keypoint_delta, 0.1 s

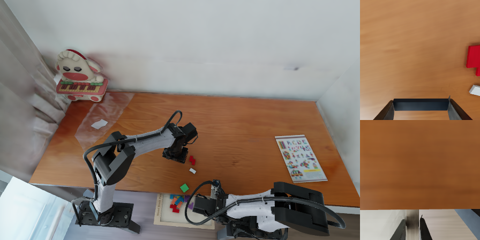R 157 933 163, 3 97 25, 100 -1 -7, 14. L -15 857 363, 1 100 3, 95 0 -32, 59. Camera 906, 1 82 57, 100 -1 0

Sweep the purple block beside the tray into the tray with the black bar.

R500500500514500499486500501 L541504510488500504517500503
